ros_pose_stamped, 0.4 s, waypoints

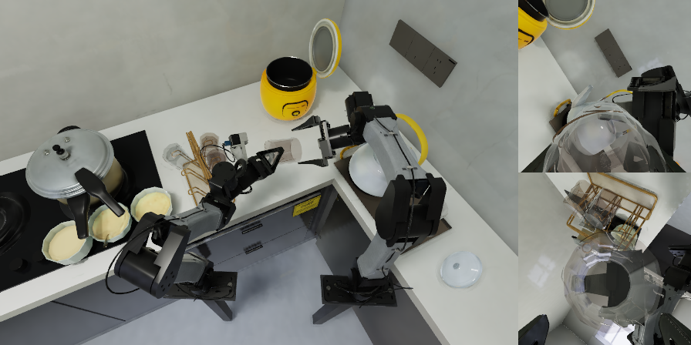R 326 -46 260, 1 92 -40, -81 -22 -54, 92. L 317 21 236, 68 -73 7, -42 -31 85, 73. Camera -177 40 900, 54 3 -84, 4 -100 -1
right_pose: {position: {x: 0.3255, y: -0.0455, z: 0.2605}, orientation: {x: -0.741, y: 0.386, z: 0.247, w: 0.491}}
right_gripper: {position: 0.0915}
left_pose: {position: {x: 0.3169, y: 0.0210, z: 0.2363}, orientation: {x: 0.679, y: 0.072, z: 0.441, w: 0.582}}
left_gripper: {position: 0.0733}

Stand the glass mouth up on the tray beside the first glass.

right_pose: {position: {x: 0.3269, y: -0.0295, z: 0.2365}, orientation: {x: -0.733, y: 0.397, z: 0.264, w: 0.484}}
right_gripper: {position: 0.0922}
left_pose: {position: {x: 0.3163, y: 0.0201, z: 0.2357}, orientation: {x: 0.679, y: 0.071, z: 0.439, w: 0.584}}
left_gripper: {position: 0.0462}
